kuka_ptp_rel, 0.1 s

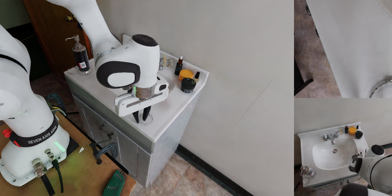R joints -29 -7 -10 -166 -4 161 -58, 267 -220 20, -1 -1 -100, 92 -39 -1, 24. Camera -39 -440 534, 58 38 -72, 59 -80 6

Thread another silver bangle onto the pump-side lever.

PTP_REL {A1 0.03, A2 0.18, A3 -0.01, A4 0.00, A5 0.07, A6 0.18, A7 -0.05}
GRIP(23.8)
